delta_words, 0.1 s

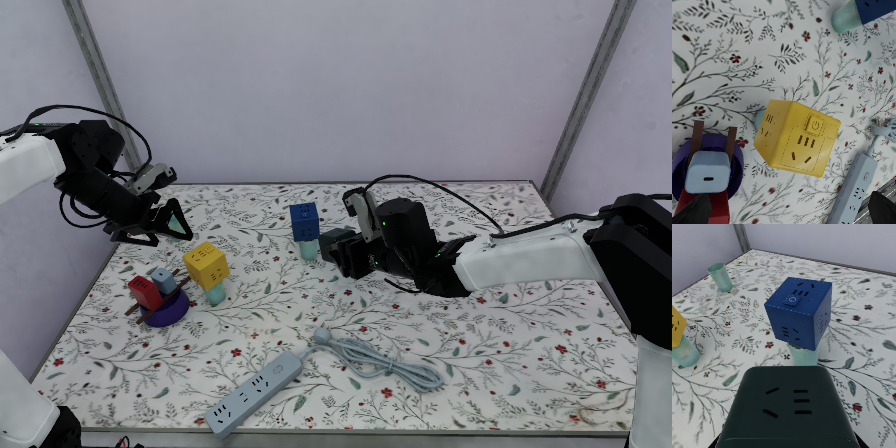R 2 515 532, -64 42 64, 75 16 64, 58. L -313 470 514, 46 87 19, 87 -40 -27, 93. Camera 650, -1 65 76, 100 2 0

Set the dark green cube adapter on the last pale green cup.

R left 27 up 59 away 7 tipaway 14 ccw 1 tipleft 13 close 16 L right 37 up 21 away 25 tipnear 1 ccw 3 tipright 16 open 1
